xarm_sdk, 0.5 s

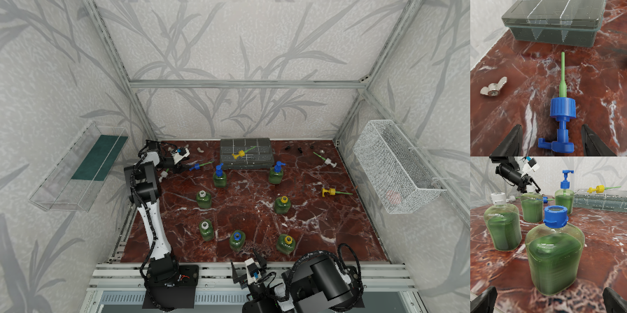R 59 33 54, 90 42 -8, 42 -91 0, 92. L 521 318 60, 39 -76 -51, -92 -38 -14, 51. Camera -115 56 886, 64 1 -77, 1 -100 -1
right.set_servo_cartesian([59.2, 32.8, 54.3, -176.7, -85.2, 21.5])
right.set_gripper_position(840)
left.set_servo_cartesian([520.6, 317.5, 59.6, -164.5, -57.9, -80.8])
left.set_gripper_position(467)

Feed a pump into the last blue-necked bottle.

right.set_servo_cartesian([59.2, 32.7, 54.3, -175.7, -85.2, 20.5])
left.set_servo_cartesian([516.1, 310.6, 63.2, -166.1, -59.9, -80.5])
left.set_gripper_position(457)
